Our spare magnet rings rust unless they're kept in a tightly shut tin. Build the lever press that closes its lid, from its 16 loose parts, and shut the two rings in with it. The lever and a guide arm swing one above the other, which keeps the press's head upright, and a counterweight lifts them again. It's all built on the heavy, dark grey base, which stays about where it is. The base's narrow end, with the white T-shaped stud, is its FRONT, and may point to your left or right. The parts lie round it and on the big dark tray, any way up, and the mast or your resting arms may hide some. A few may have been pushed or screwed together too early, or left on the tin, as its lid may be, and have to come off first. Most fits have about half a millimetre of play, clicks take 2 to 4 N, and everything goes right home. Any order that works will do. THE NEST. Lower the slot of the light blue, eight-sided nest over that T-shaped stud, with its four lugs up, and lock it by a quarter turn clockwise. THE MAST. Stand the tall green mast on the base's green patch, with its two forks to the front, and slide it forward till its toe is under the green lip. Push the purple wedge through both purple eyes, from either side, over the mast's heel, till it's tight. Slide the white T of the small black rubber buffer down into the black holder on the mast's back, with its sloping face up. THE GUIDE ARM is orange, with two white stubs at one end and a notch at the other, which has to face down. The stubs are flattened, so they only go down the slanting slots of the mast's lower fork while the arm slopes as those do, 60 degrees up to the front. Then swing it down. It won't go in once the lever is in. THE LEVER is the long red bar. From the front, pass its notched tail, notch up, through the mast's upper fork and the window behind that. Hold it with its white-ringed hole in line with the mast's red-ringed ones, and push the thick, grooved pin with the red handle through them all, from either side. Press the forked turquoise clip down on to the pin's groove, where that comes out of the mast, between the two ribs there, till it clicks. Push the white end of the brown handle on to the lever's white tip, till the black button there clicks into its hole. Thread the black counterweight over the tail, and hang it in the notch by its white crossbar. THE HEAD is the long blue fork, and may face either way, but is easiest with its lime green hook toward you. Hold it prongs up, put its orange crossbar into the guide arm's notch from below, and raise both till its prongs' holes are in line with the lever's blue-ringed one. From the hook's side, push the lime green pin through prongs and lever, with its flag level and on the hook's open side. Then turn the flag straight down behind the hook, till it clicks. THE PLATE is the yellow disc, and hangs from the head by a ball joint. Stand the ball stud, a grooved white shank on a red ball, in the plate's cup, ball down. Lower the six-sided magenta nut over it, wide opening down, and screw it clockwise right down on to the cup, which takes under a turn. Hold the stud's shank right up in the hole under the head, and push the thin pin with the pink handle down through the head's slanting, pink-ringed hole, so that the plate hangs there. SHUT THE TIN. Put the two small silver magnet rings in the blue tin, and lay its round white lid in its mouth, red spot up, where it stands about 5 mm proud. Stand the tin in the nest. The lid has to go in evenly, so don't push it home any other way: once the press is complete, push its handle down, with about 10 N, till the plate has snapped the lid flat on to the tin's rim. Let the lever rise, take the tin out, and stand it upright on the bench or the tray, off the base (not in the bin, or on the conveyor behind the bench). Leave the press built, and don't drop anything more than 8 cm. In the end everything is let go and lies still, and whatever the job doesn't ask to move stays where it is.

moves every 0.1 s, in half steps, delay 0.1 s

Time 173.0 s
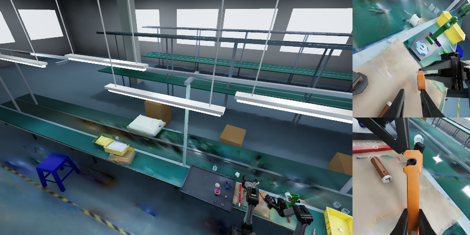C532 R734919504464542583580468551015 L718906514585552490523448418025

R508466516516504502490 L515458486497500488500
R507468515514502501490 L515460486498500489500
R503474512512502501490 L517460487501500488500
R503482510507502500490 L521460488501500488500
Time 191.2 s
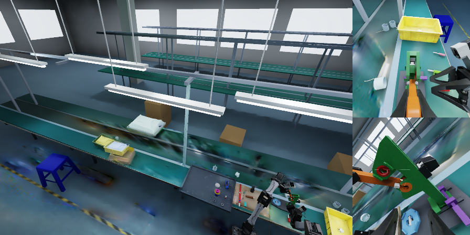C532 R785901478546522586560564452046 L784879494579550465460498408011

L494494501
L494494501
L494494501
L494494501
L496494499
L496494499
L500498500500500500508
L504500501501498498500
L506502499
L504502501501494498500
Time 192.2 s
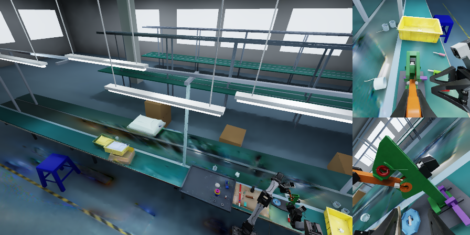C532 R785901478546522586560564452046 L784879494579550465460498408012

L500502500500492500500
L500504497499492502500
L503504500499494502500
L504506498500494503500
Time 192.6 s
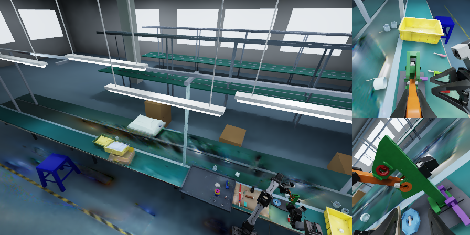C532 R785901478546522586560564451046 L784879493580549466462498408012

L504504501500494503500
L504504501502492501500
L503506500498490503500
L503506500496488505500
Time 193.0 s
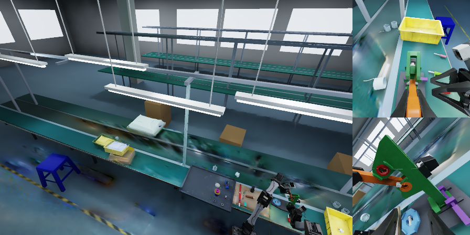C532 R785901478546522586560564451046 L784879493580549466463498407012

L502508497495488506500
L502510494495490506500
L500510497498494506500
L500510500499498504500
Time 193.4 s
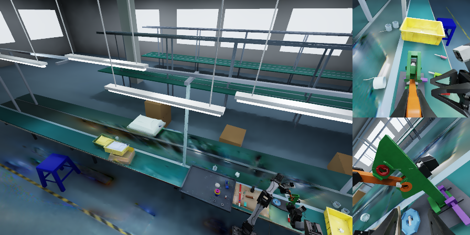C532 R785901478546522586560564451046 L784879493581549468465496406012

L500510500502502504500
L499510502503504502500
L500510500503506502500
L502514501506510499500
